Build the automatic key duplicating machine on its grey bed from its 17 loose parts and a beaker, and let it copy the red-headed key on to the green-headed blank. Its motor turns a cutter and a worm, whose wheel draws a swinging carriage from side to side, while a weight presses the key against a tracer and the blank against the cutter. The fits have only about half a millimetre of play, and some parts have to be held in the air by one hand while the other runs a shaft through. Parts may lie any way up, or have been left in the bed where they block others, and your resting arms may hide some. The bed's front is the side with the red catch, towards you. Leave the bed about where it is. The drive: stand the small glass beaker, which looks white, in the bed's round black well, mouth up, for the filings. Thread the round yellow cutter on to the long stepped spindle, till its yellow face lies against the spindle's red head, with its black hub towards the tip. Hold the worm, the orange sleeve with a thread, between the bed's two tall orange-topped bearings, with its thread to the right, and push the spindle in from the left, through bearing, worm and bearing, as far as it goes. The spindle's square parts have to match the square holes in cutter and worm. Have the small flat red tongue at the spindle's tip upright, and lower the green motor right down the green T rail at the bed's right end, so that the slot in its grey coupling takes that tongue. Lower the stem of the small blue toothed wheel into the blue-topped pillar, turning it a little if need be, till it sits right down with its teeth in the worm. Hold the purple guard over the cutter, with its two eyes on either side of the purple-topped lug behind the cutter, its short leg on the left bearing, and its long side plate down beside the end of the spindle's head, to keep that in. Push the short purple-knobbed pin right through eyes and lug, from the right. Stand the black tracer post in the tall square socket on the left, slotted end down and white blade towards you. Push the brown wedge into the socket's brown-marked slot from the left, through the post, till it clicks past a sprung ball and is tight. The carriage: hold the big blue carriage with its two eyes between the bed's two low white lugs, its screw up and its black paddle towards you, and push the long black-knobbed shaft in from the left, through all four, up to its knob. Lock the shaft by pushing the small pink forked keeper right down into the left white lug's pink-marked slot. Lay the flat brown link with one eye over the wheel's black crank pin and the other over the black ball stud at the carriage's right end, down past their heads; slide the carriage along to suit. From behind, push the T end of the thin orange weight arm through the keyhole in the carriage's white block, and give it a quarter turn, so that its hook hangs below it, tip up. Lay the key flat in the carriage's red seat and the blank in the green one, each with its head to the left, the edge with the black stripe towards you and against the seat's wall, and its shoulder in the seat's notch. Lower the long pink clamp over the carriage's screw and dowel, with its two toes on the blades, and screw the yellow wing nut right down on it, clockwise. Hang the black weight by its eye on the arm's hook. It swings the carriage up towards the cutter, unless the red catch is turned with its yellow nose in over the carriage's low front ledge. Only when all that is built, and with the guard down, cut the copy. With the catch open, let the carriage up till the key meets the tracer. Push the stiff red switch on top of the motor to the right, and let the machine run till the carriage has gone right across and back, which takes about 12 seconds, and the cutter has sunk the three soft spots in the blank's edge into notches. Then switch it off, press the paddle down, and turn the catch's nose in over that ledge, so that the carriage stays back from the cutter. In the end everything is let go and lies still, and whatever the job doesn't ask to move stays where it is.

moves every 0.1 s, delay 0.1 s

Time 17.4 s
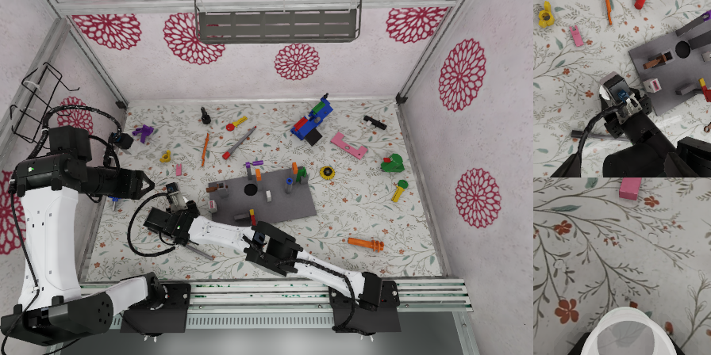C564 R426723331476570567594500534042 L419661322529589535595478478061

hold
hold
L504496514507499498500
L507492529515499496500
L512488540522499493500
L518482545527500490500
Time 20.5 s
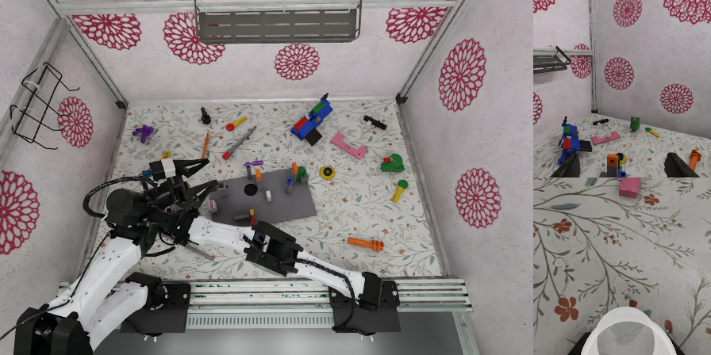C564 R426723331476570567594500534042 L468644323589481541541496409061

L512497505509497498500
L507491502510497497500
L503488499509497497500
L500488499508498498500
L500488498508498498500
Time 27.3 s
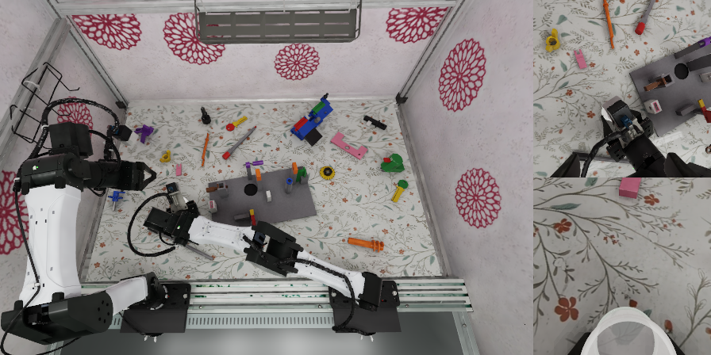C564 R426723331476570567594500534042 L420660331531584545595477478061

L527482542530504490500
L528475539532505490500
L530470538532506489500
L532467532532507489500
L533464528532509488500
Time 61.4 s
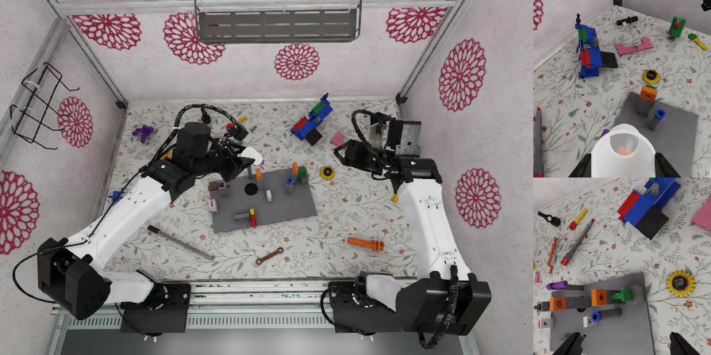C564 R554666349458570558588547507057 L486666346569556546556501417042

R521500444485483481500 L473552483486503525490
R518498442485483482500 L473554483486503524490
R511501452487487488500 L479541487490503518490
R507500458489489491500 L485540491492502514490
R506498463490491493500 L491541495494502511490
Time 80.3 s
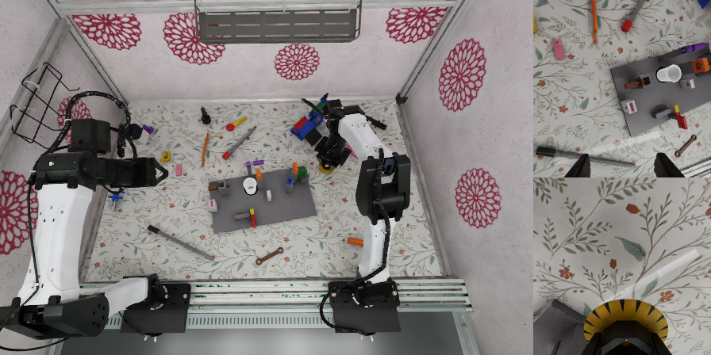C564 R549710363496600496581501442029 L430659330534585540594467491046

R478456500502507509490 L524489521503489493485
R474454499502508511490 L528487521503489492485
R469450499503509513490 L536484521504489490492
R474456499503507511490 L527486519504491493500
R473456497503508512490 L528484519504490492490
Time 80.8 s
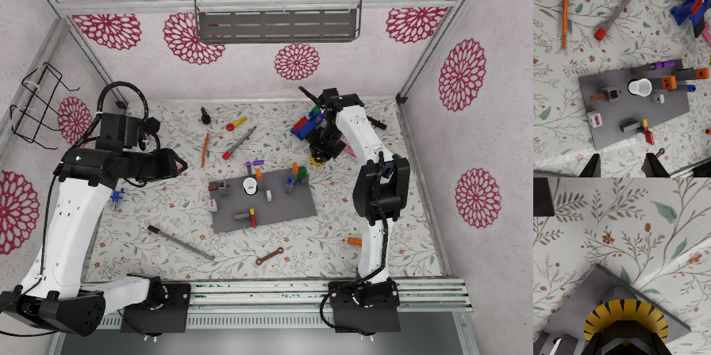C564 R540699364485599497576509435029 L444658334540582542590456499032

R471454496502509513490 L531483518504490491490
R466450496503509515490 L540481517504491489494
R471453497504507513490 L530482516504492491500
R471455494503507514490 L530482515504491490500
R470452492502508515490 L533482514503491489500
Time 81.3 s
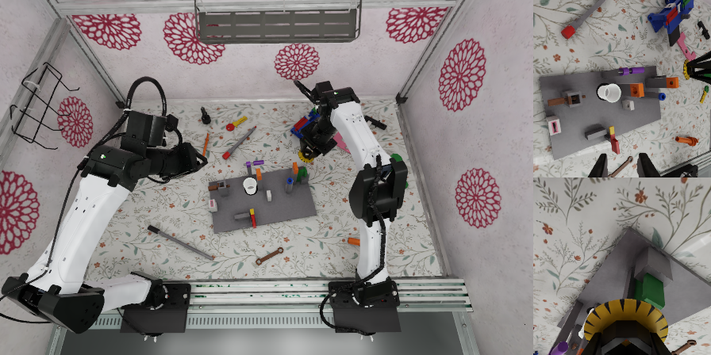C564 R529692363474596497568516428029 L458656337546578543584447506022

R466446493503509517490 L542481512503492488500
R471448495504507515490 L532483512503493490500
R469447491503506516490 L530485512504494490500
R467445489502507517490 L532485511504494490500
R466445487501507518490 L535487509504496491500
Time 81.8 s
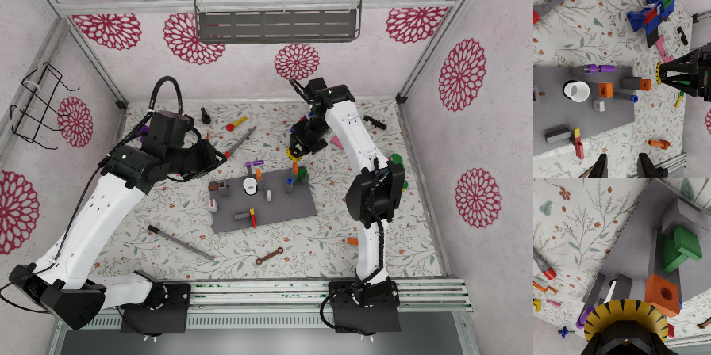C564 R519685361461592496558521421029 L471655337553573543577437511022

R462441485500507520490 L532495508502497494500
R461440483499507521490 L524500510502497496500
R465442485500506520490 L517500510503498498500
R466444483499505519490 L510497509504498498500
R468446484500504519490 L505496508504498499500
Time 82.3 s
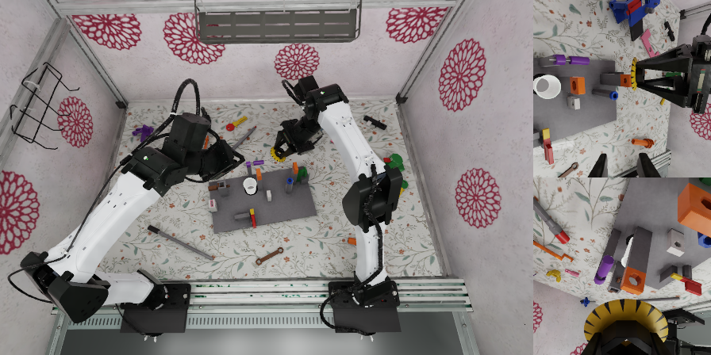C564 R506677355447584492547522415029 L482656337558570542573433512022

R471449486501504518490 L502496507504498500500
R478453490503502515490 L501496507504498500500
R482459489502502514490 L501496507504498500500
R484465489502501512490 L501497506504498500500
R485467489502500512490 L501497505503499500500
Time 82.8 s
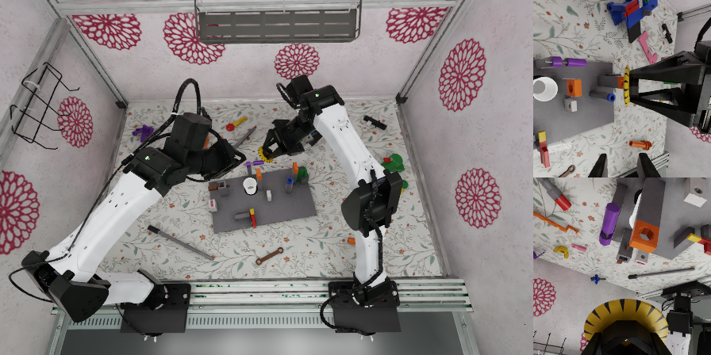C564 R498671351437577490541521411029 L482655338558569543572432512022

R488466491504500511490 L501498503
R491469492505499510490 L500498502
R494472491505499509490 L500499502
R494474491505499508490 L501499501
R493475491505499508490
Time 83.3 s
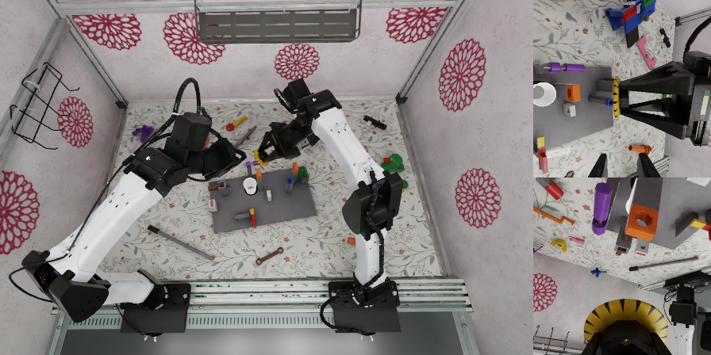C564 R495671348434574487539519410029 L483655339558568545572432512022

R493474492505499508490
R494472494506499508490
R496470496506499508490 L500498500
R497469496507498508490
R497469496507498507490 L500498500
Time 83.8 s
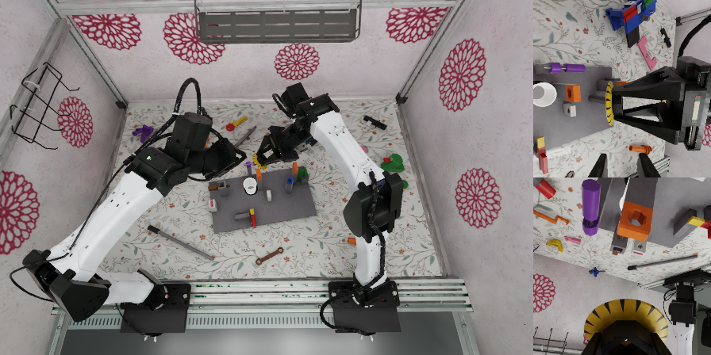C564 R494673347433573486538518409029 L483655339558568545572432512022

R497470496507498507490 L500498500
R498470496506499507490 L500498500
R498472497506499506490 L500498500
R498481498504499504490
R498491501502499502490
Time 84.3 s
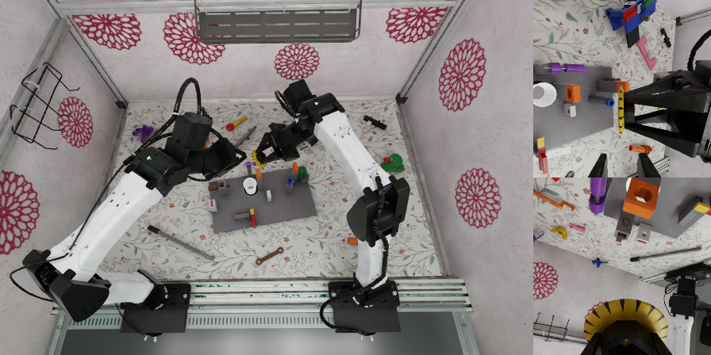C564 R494666346430570489538523410029 L483655339558568545572432512022

R499499503
R500502503
R500505502
R501506501
R500507501
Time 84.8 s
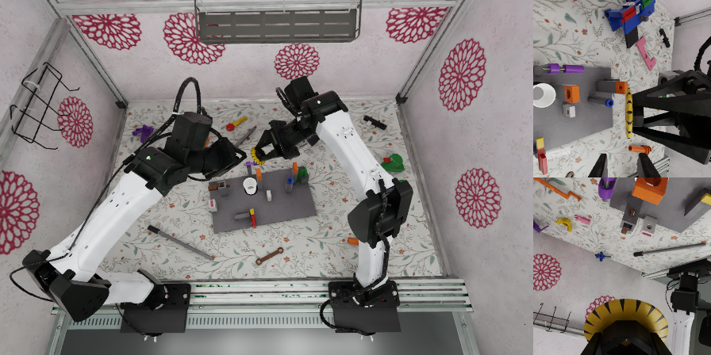C564 R493663346428569490538526411029 L483655339558568545572432511022

R500507502
R500506502
R500505502
R500503501
hold
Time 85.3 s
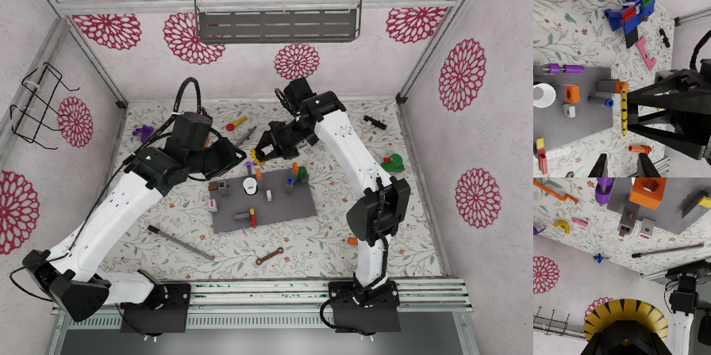C564 R493665346429569489538525411029 L483655339558568545572432511022

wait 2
L506505504
L511510508
L511510508500500499500
L512509508
L511507507
L509507505
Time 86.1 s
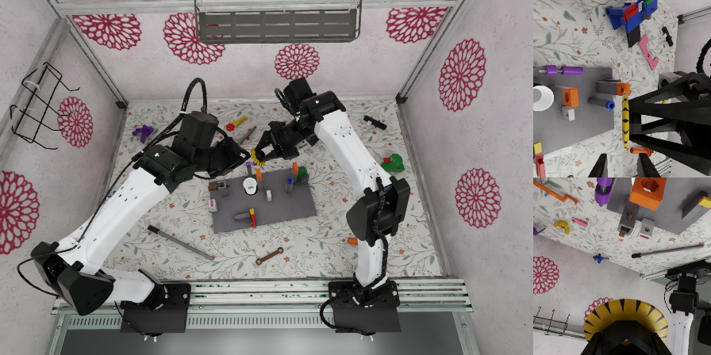C564 R493665346429569489538525411029 L485657341558569544572432511022

L508511505
L507513505
L506513505
L506515504
L505515504
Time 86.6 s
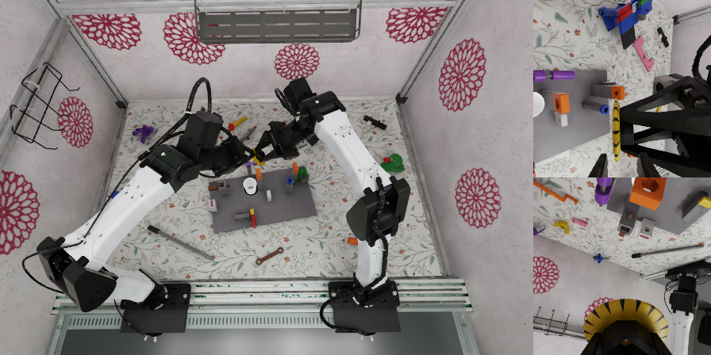C564 R493665346429569489538525411029 L488659343559567544572431510022

L505516504498498501500
L504513503
L503511502
L501506502
L500505502
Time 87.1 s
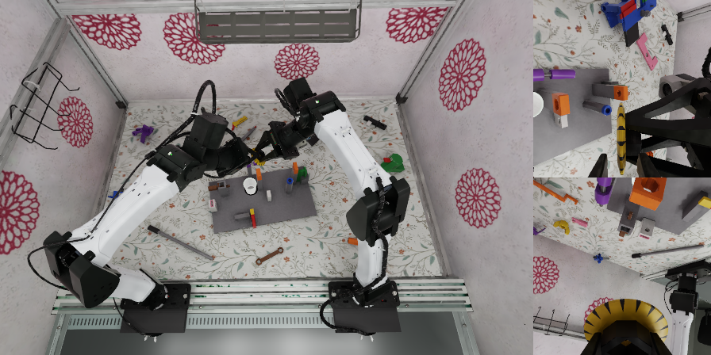C564 R493665346429569489538525411029 L489662344559569543572432511022

L500505502
L500505502
L500505501
L499505501
L499504500
L500502500
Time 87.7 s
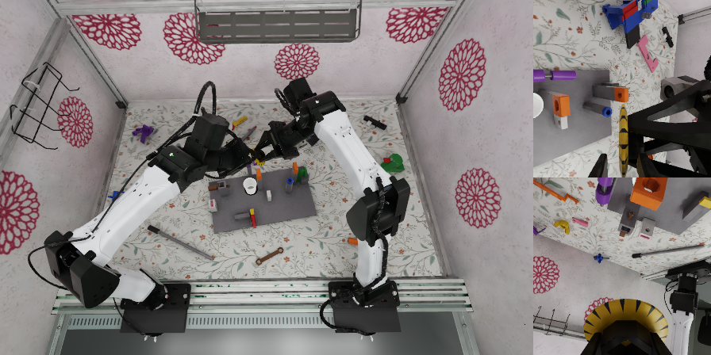C564 R493665346429569489538525411029 L489662344558569544572432512022

hold
hold
L500500500500501500478
L500500500500501500478
L500500500500500500493
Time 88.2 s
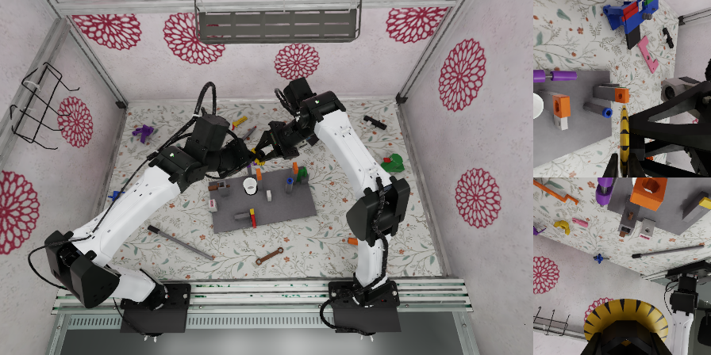C564 R493665346429570489538525411029 L490663344558568544572431512006

L499501500500500501495
L499501500500500501495
L499501500500500501495
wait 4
R500499499500500500516
R500499499500500500516
R501499500500500500514
R501499500
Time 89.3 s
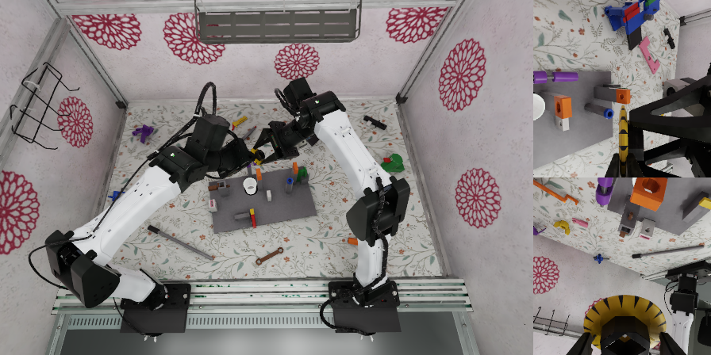C564 R493665346429570489538525411043 L489663344557569544572432512005

L500497499
L501497499
R508495497499499499500 L501497499
R516490495497499499500 L501497499
R522482495498498499500 L501497499
R526478498499498500500 L501497499
